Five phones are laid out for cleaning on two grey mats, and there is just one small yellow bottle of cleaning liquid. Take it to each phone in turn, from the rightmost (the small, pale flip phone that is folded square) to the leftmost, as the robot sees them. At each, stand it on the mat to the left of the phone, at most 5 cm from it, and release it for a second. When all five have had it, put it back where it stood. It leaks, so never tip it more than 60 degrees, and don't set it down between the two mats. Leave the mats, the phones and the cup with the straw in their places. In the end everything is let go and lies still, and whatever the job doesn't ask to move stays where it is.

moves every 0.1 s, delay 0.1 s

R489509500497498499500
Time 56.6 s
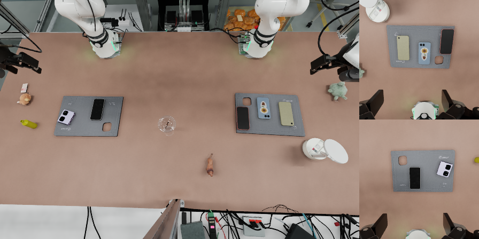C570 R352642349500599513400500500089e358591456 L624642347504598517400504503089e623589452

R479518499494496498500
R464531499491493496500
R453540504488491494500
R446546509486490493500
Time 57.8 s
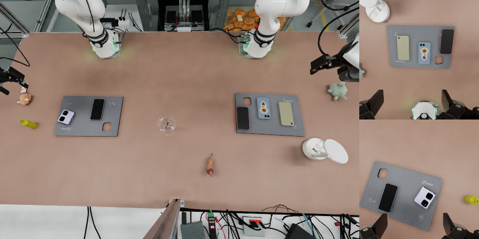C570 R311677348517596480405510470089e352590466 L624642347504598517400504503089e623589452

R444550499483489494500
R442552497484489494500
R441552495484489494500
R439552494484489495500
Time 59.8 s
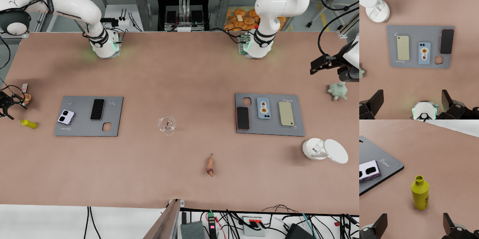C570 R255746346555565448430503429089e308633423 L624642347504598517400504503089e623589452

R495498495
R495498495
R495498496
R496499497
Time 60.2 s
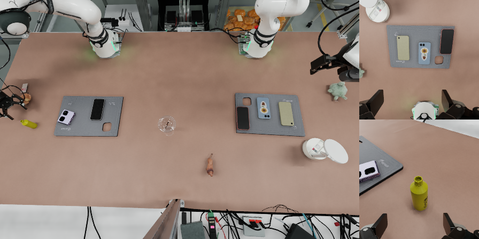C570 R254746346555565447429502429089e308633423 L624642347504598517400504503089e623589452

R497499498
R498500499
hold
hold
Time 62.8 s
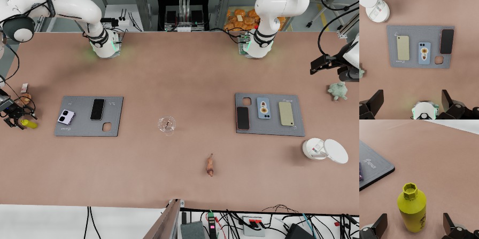C570 R264758334554563445428500430089e309640418 L624642347504598517400504503089e623589452

R502501499
R502501499501499501460
R502501500501499501460
R502501500501499501460
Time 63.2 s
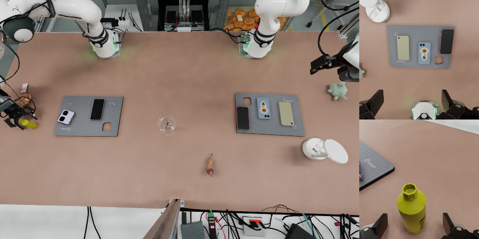C570 R264758334554563445429500430080e309640418 L624642347504598517400504503089e623589452

R501501500501499501460
R500501501501499501460
R499501502501500501460
R499501503501500500463
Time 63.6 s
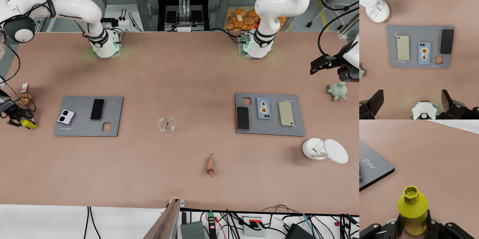C570 R264758333554564445429500429036e310640417 L624642347504598517400504503089e623589452

R499501503501500500464
R499501503500500500464
R499501503
R499501503
R499501503
R499501502
hold
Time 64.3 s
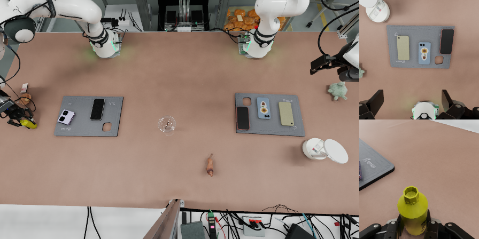C570 R264758333554564446429500429036e310640417 L624642347504598517400504503089e623589452

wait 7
R502486500
R502472500
R514456503500497499490
R527441506501493499490
R550440512501489499490
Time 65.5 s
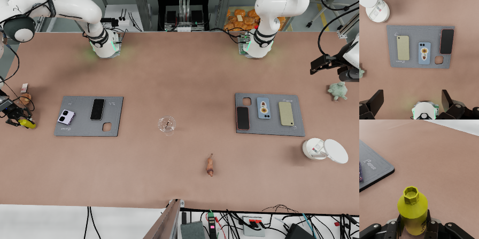C570 R264755333555564446430499428036e311638417 L624642347504598517400504503089e623589452

R568446517502486500490
R582459521502485500490
R589470525502483500490
R591479527502483500490
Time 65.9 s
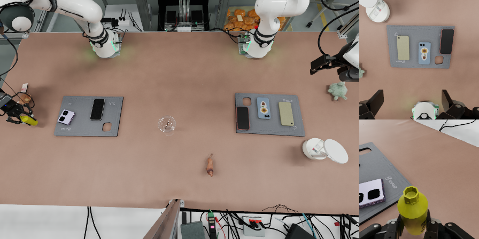C570 R280743335562563453440499420036e318627419 L624642347504598517400504503089e623589452

R589484527501483501490
R586488526501483501490
R584490525501483502490
R577493523500484502490
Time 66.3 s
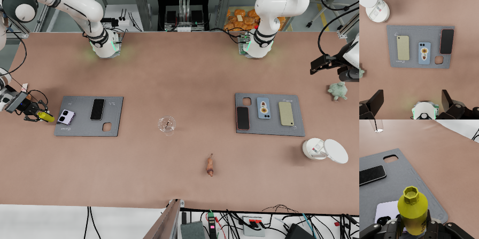C570 R306741340570563466455501411036e327618420 L624642347504598517400504503089e623589452

R571495522500486502490
R559499520500489502490
R550501518500493503490
R539504516500496503490
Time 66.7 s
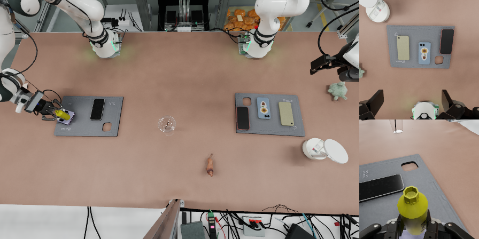C570 R326744343574563475468501405036e334614421 L624642347504598517400504503089e623589452

R532505513500498502490
R524505508
R518505504
R512505501
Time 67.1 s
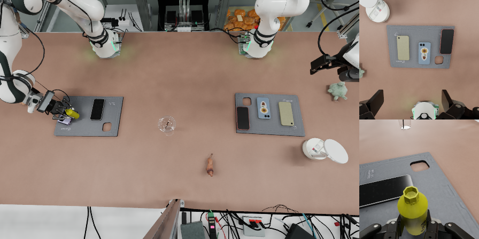C570 R335749347574564479471502404036e336614421 L624642347504598517400504503089e623589452

R508506499
R506506497
R505506496
R505505495e494501502
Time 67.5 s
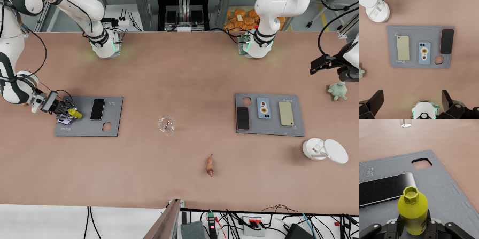C570 R337752349574564479471502404036e336614420 L624642347504598517400504503089e623589452

R504503494e494500503
R503501493
R501499494
R501499494
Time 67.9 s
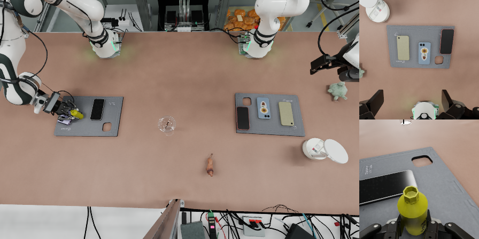C570 R337755349574564479471502404036e335616419 L624642347504598517400504503089e623589452

R501500494
R501500494
R501500494
R501500494
R501500494
R501500494
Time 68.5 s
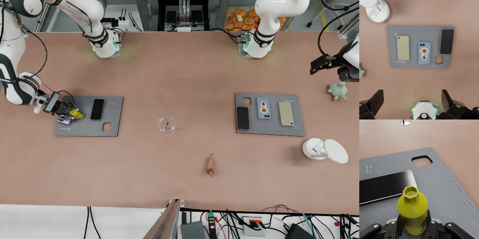C570 R337755349574564478471501404036e334616419 L624642347504598517400504503089e623589452

R501500495
R501500495
R501500495
R501500496
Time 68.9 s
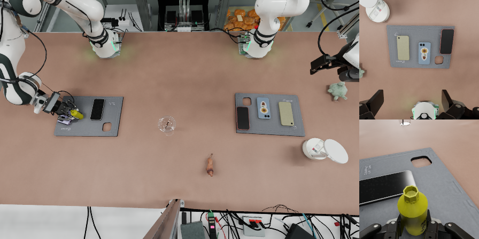C570 R337755348574564478470501404036e334616419 L624642347504598517400504503089e623589452

R501500496
R499500498499500501532
R498499501499500501532
R498499501500500501532
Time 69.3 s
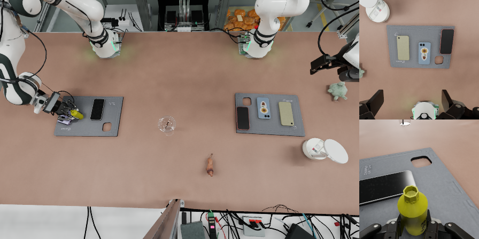C570 R337755348574564478471500404043e334616419 L624642347504598517400504503089e623589452

R499498501500500501524
R500496501500500500512
R500495501
R501495501
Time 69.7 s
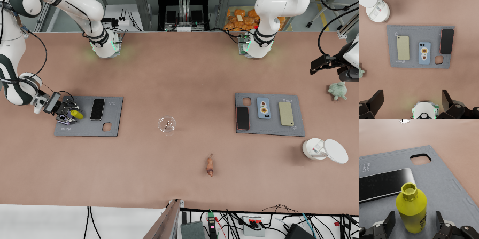C570 R337756348573565478470500404068e334616419 L624642347504598517400504503089e623589452

R500495501
R500495501
R500495501
R500495501
R500495501
R501495501
R501496502
R501496502
R502498503
R501499503
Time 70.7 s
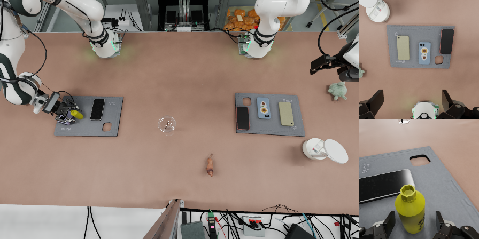C570 R337755348573564477470500404068e334615420 L624642347504598517400504503089e623589452

R501500504
R501500503
R501500503
hold
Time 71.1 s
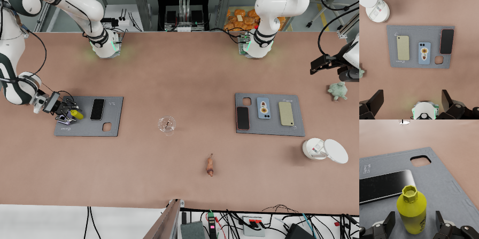C570 R337755348573564477470500405068e334615420 L624642347504598517400504503089e623589452

hold
hold
hold
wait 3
R499501500500500500460
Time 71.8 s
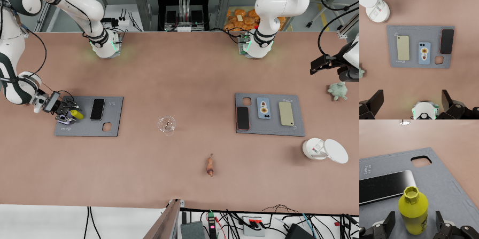C570 R337755348573564477470500405068e334615420 L624642347504598517400504503089e623589452

R499501500500500500460
R499501500500500500460
R499501500500500500460
R499501500500500500463
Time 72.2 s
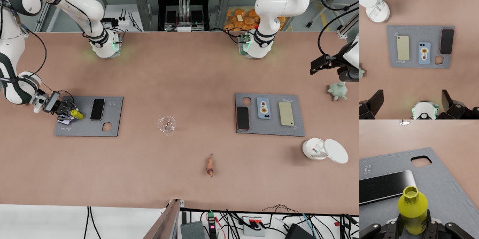C570 R337755348573564477470500405036e334615420 L624642347504598517400504503089e623589452

R499501500500500500464
R499501500500500500464
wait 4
R502487500
R505473501500499500490
R523465506500492500490
